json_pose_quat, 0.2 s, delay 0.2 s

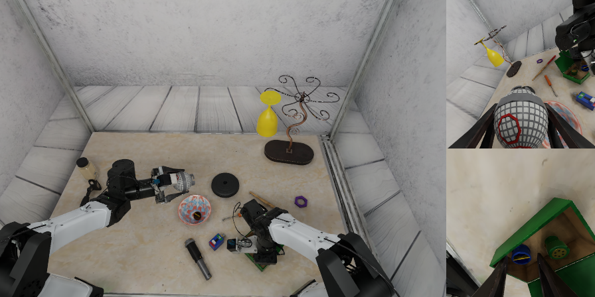R 163 -199 27, -1 -1 -100, 100 -4 -1, 46. L 328 62 212, 38 -90 -22, -85 -24 -47, 64. Camera -131 -80 895, 66 2 -75, 2 -100 -1
{"right": {"position": [0.163, -0.199, 0.027], "rotation": [0.001, 0.723, 0.691, -0.005], "gripper": 0.046}, "left": {"position": [0.328, 0.062, 0.212], "rotation": [0.206, 0.523, -0.579, 0.590], "gripper": 0.064}}

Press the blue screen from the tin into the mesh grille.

{"right": {"position": [0.162, -0.201, 0.023], "rotation": [0.003, 0.729, 0.684, -0.006], "gripper": 0.045}, "left": {"position": [0.328, 0.062, 0.211], "gripper": 0.054}}
